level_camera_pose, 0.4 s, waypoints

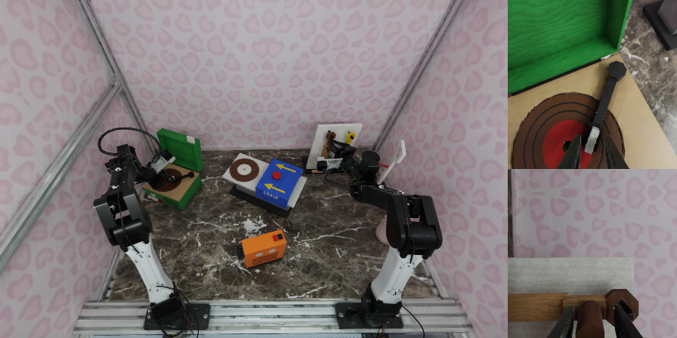R 308 660 664, -43 1 90, 0 -100 1, 38. L -348 772 587, 46 76 46, 70 1 -72, 23. Camera 887, 0 77 64, 100 0 0
R577665416457501590500400501038 L413693397546576546570501428023

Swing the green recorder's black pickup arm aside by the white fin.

R577666416457502590501400502038 L415694395543576548574501433023
